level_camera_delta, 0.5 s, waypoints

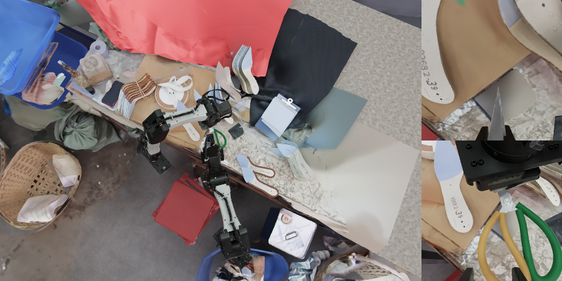R -5 1171 253, -13 66 74, 99 1 17, 30. L -17 1243 386, -7 99 8, 88 2 47, 11. Camera 1344, 0 97 23, 100 0 0

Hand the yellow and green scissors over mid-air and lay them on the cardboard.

R503478481491500497499 L426515522499494499489
